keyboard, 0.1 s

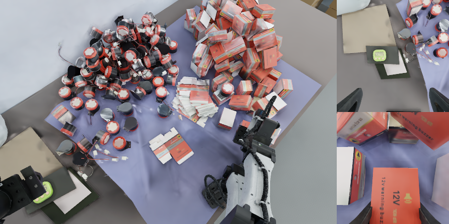R 312 761 269, 21 82 53, 92 2 -39, 50. L -355 501 41, -26 89 38, 85 2 53, 94. Camera 800, 0 90 43, 100 0 0

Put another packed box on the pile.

R> f3 s1 x6
